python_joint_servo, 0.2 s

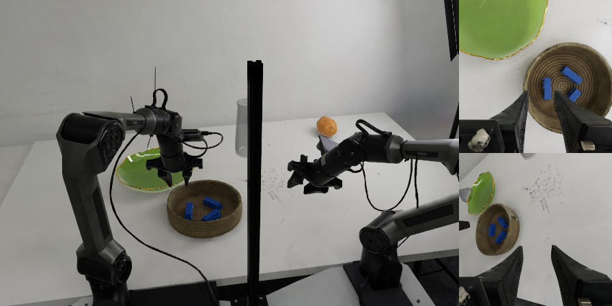R joints 33 49 -24 -1 29 46, 195 -167 134, 54 36 -76, -6 -89 -46, 42. L joints -31 89 -60 5 47 -24, 304 136 113, 31 -8 -95, -18 -98 2, 37. Camera -665 126 747, 86 -12 -50, -15 -99 -2
right.servo_j([0.578, 0.853, -0.426, -0.010, 0.509, 0.802])
right.gripper.move(0.042)
left.servo_j([-0.547, 1.557, -1.051, 0.093, 0.828, -0.417])
left.gripper.move(0.037)

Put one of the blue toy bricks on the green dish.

right.servo_j([0.577, 0.845, -0.422, -0.007, 0.489, 0.798])
left.servo_j([-0.571, 1.620, -1.059, 0.105, 0.806, -0.451])
left.gripper.move(0.036)
